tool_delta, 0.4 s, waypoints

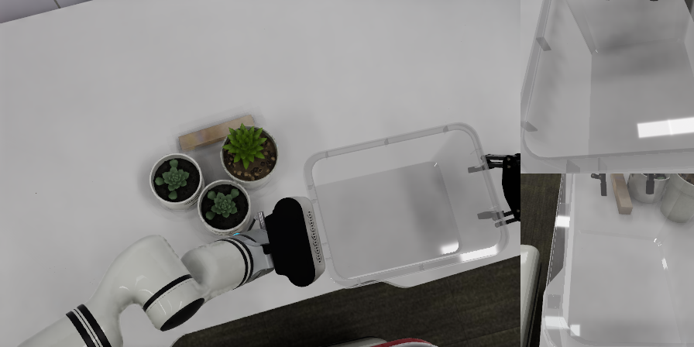R 322 899 191, -57 82 6, -20 -21 96, 62. L 67 903 132, 49 82 29, 23 20 -95, 63. Camera 986, 0 97 24, 100 0 0

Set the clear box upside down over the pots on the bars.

R513498509500500500501 L514501509500500500501
